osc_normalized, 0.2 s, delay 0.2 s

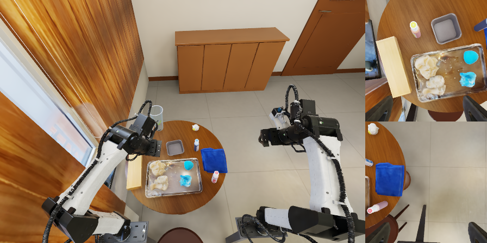R 272 -351 311, 46 2 -89, 3 -100 -1, 94. L 278 181 260, 39 -6 -92, -15 -99 0, 86. Camera -100 26 871, 66 0 -75, -3 -100 -3

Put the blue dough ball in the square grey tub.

[0.000, 0.000, 0.000, 0.000, 0.000, 0.000, -1.00, 0.020, -0.137, -0.108, 0.002, 0.033, -0.056, -0.73]
